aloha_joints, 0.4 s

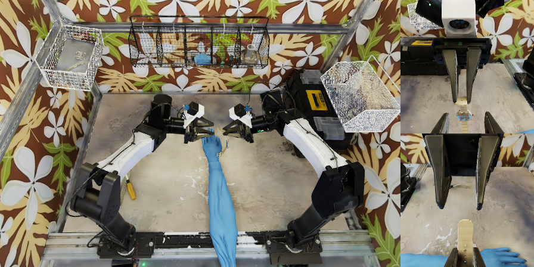R joints 15 96 81 -42 -63 -53, 331 -57 259, 0 92 -39, 100 -1 -1, 13. L joints -22 94 69 4 67 19, 326 0 285, -2 -99 -14, -100 2 1, 36. Camera -118 50 943, 54 -2 -84, -1 -100 1
[-0.385, 1.649, 1.198, 0.078, 1.166, 0.337, 0.39, 0.261, 1.673, 1.421, -0.726, -1.095, -0.928, 0.14]

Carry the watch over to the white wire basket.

[-0.435, 1.715, 1.216, 0.147, 1.109, 0.294, 0.39, 0.261, 1.673, 1.421, -0.726, -1.095, -0.928, 0.10]
